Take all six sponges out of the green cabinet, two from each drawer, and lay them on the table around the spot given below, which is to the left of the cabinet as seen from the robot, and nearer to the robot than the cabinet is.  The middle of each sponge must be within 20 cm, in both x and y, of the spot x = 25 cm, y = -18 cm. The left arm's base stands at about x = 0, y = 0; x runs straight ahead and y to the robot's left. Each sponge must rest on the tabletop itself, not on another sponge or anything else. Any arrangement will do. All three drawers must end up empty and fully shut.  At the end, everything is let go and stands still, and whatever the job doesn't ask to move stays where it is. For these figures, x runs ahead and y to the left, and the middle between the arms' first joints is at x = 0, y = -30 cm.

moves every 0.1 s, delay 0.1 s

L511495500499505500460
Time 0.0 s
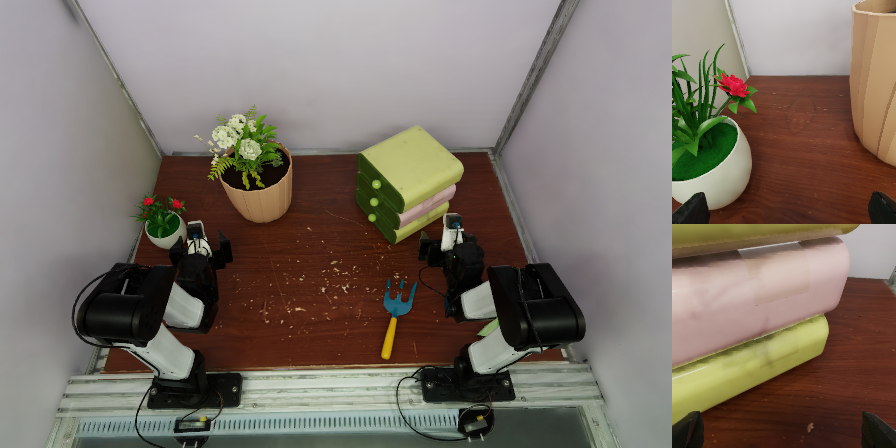C557 R565710380497533594600496504089 L408704374469518594595515528089

L523491501497509500460
L535484501497515499475
L542482502495518499500
L538487503494517499500
L540491503492517500500
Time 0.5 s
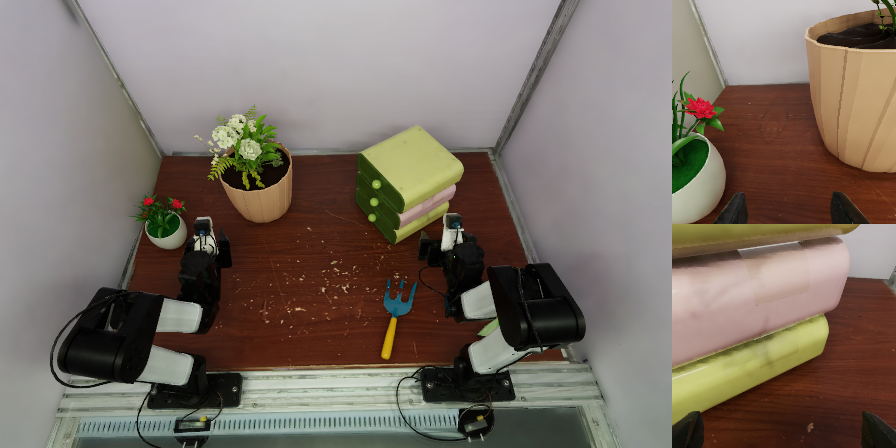C557 R565710380497533594600496504089 L417698374483518597598514515046

L542493502491518500500
L541492502491517500500
L542488503493518500500
L543488503493518500500
L543489503493518500500
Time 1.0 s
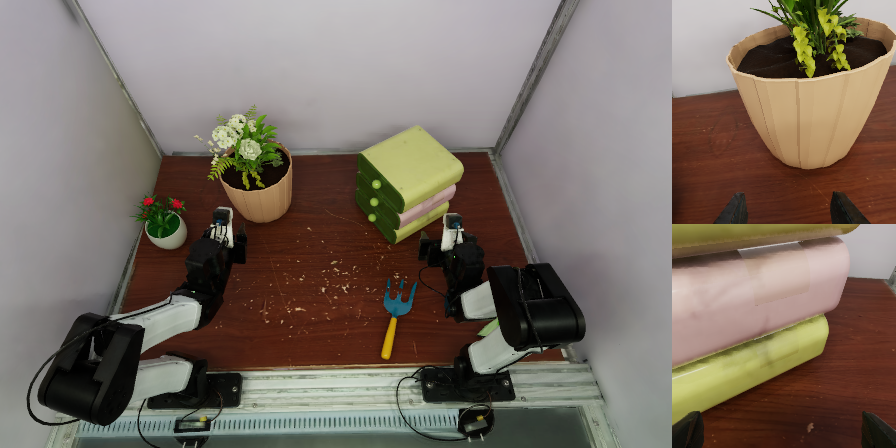C557 R565710380497533594600496504089 L433693376504526597599513493046

L544487503494518499500
L545485504495518499500
L546485504496518499500
L548487505496518499500
L548490506495518500500
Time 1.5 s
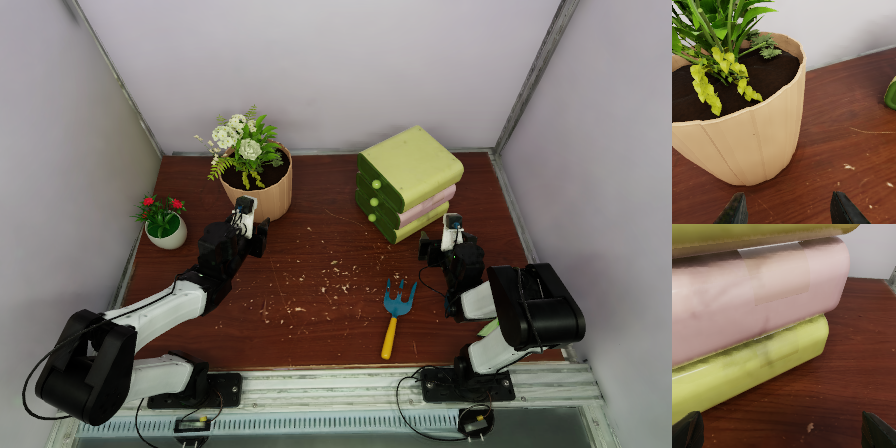C557 R565710380497533594600496504089 L451688378527532591594510468046

L549490506496519500500
L535491505497514499500
L535491505498514499500
L539491506498514499500
L548488508498516499500
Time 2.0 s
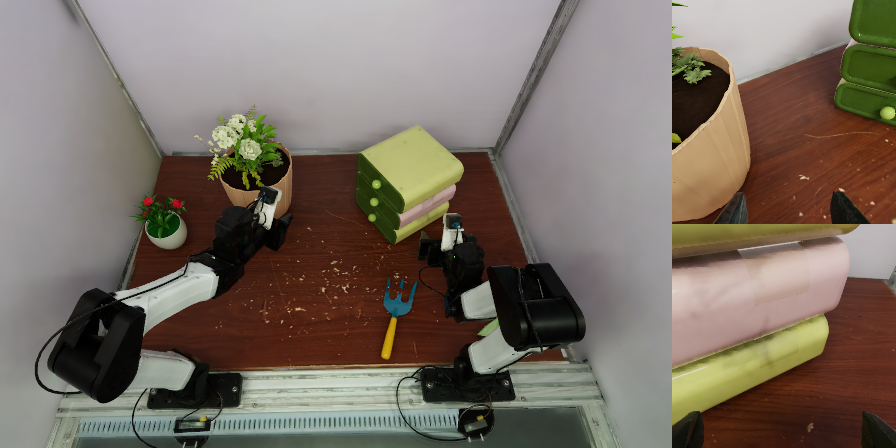C557 R565710380497533594600496504089 L464687381541537583588508453046

L538489506499513499500
L537490506499513499500
L539492507498514499500
L547491510498516499500
L537491506499513499500
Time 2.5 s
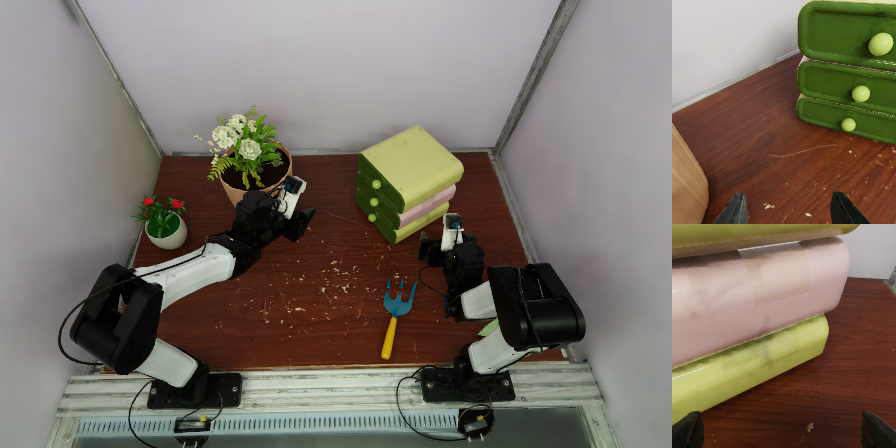C557 R565710380497533594600496504089 L480685385554539574579505439046

L537492505499513499500
L539493506499514499500
L545493509499515498500
L537494506499513499500
L531495504499511499500
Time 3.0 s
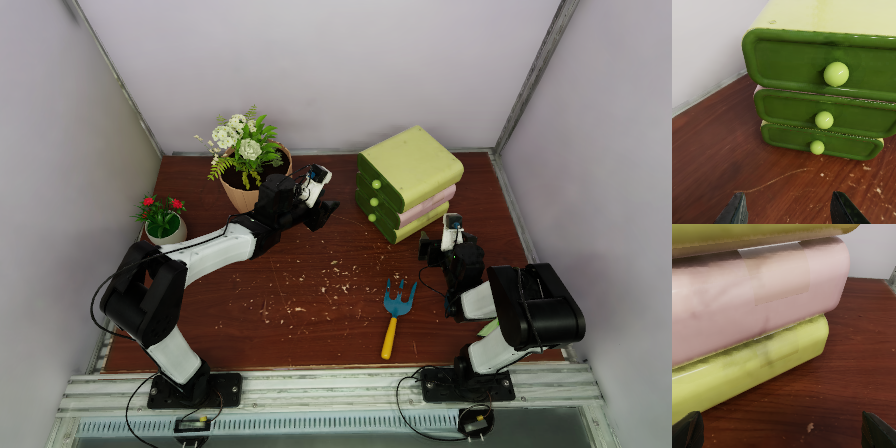C557 R565710380497533594600496504089 L494684389566540564569502428046

L527494503499510499500
L526493504500509499500
L523495503500509499500
L520496502500508499500
L517496501500507499500
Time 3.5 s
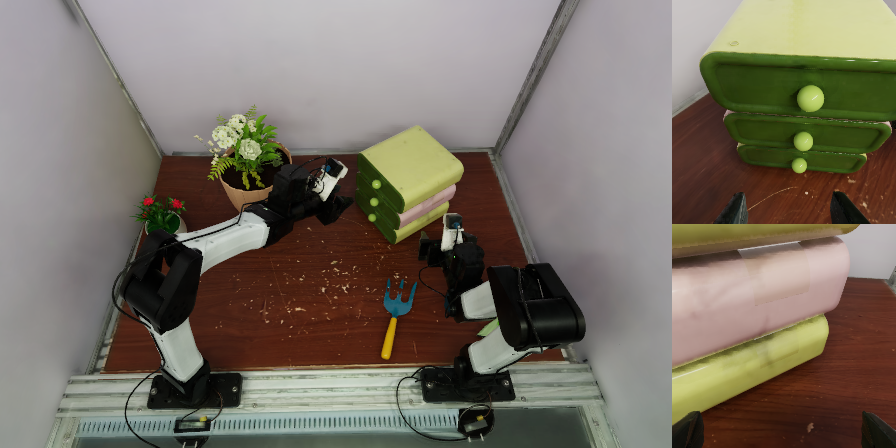C557 R565710380497533594600496504089 L503683391572541556561500421046

L516496501500506499500
L515495501500506499500
L515495502500505499500
L515495502500505499500
L512496501501504500500
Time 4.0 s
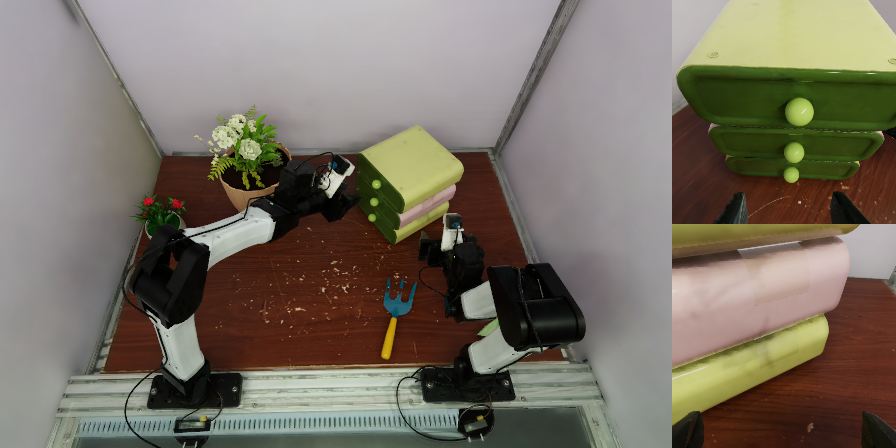C557 R565710380497533594600496504089 L507683392574541553558499419046

L509497500501504500500
L506497500501503500500
L506496501501503499500
L506495501
L505495501
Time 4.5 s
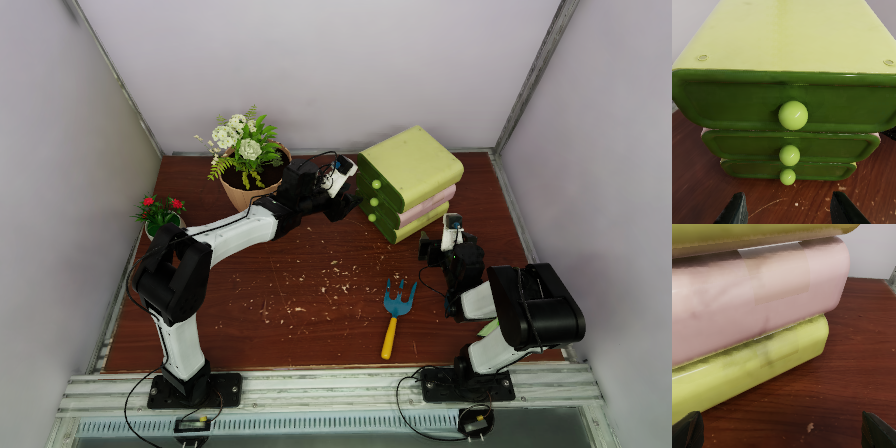C557 R565710380497533594600496504089 L508683392575542551557499418046

L504496501
L503498500
hold
hold
hold
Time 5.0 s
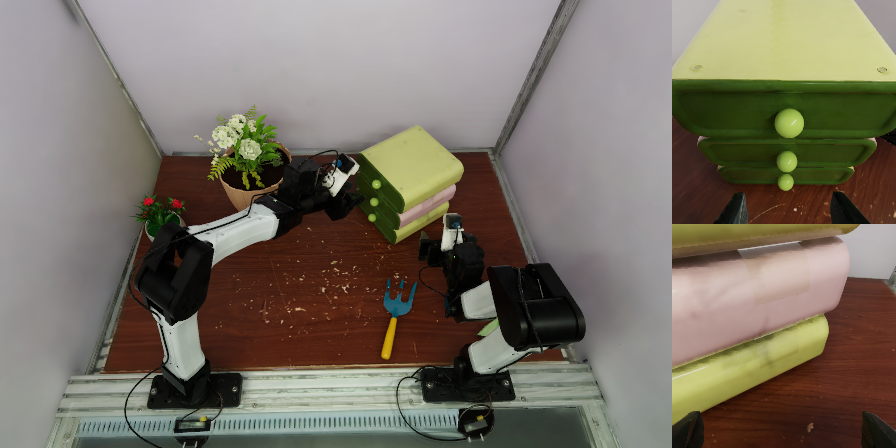C557 R565710380497533594600496504089 L509682392576541550555499417046

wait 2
L510501506
L520503512
L530506517
L532510519
L524509517499497501500
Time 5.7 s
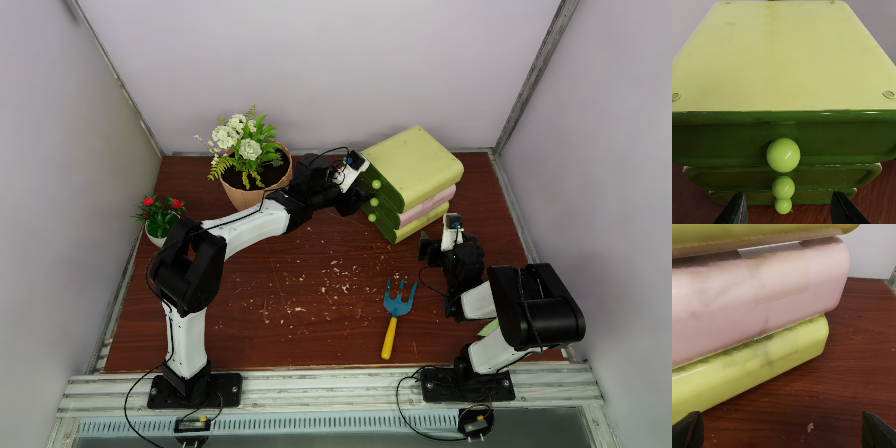C557 R565710380497533594600496504089 L517683396578539549553500415046

L516508514498496501500
L505506509498496501500
L499504506498496501500
L497504504498497501500
L497504503498497501500
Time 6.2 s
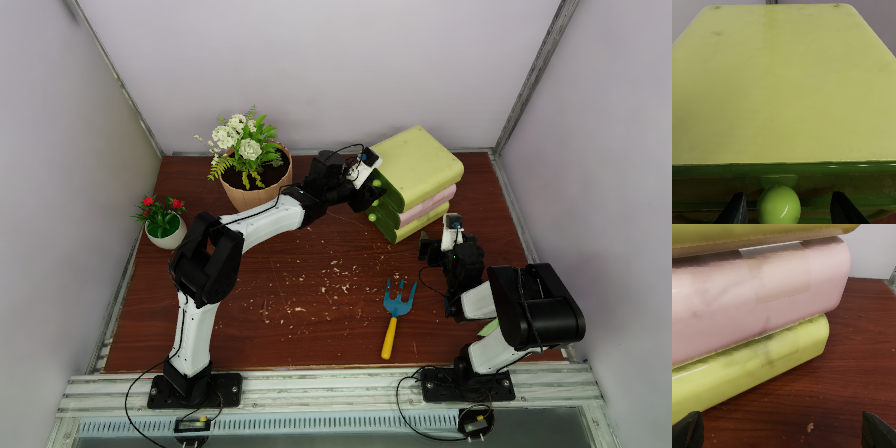C557 R565710380497533594600496504089 L523684399578539549553501415046

L497504503498497501500
L497504503498497501500
L498504502498498501471
L498503502498498501471
L499502501499499500484
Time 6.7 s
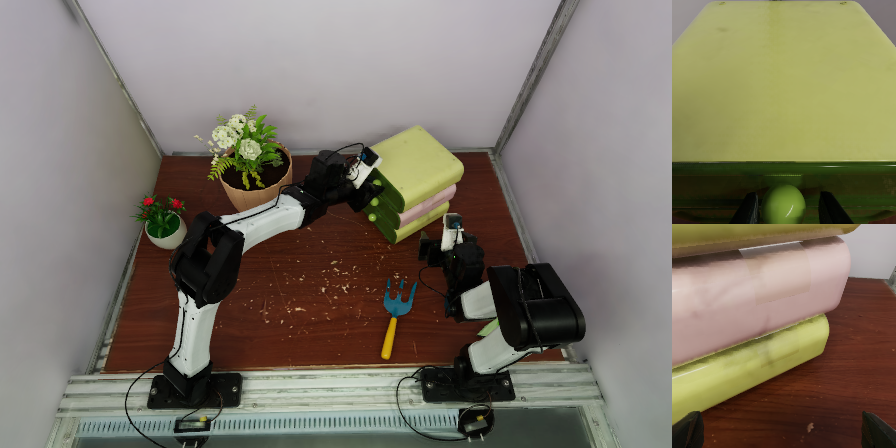C557 R565710380497533594600496504089 L523685400577540550555500416028

L499502499499500500494
L500502499499500500494
L499502500499500500494
L494502496499500500504
L489502493
L480502487
L472503479
L464503473
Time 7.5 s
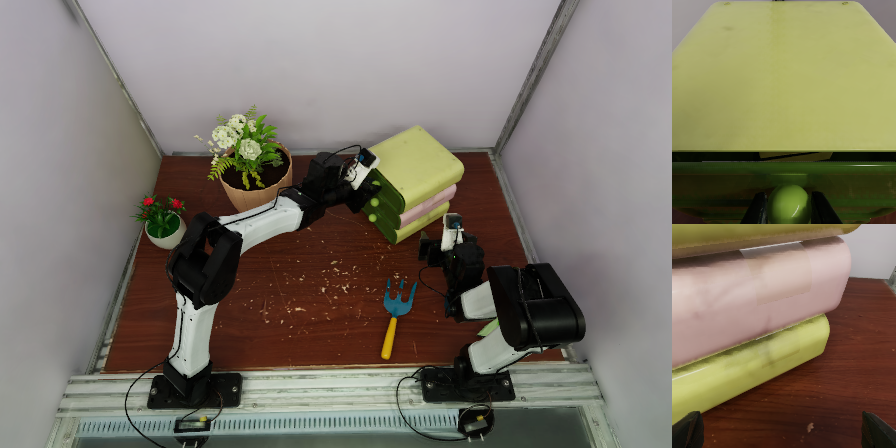C557 R565710380497533594600496504089 L521685399577539551555500417023

L460503471
L468503476
L467502476
L465503475
L468502477
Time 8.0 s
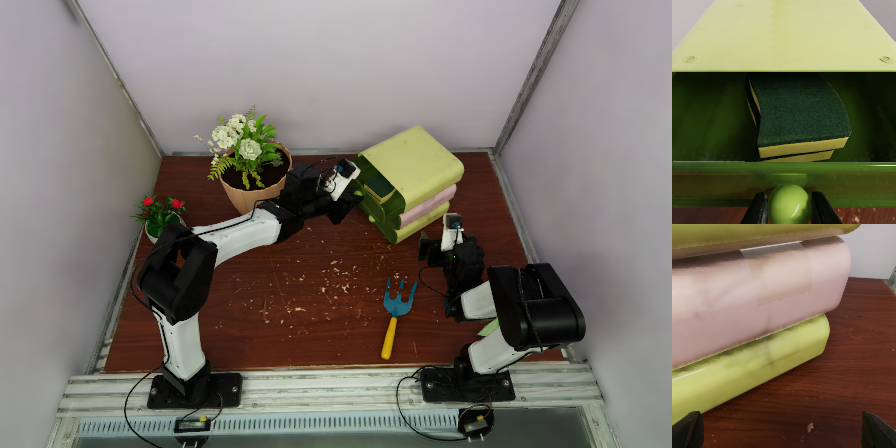C557 R565710380497533594600496504089 L509685391576539551556500417023

L468502477
L471502479
L470503479
L475502482
L479502484
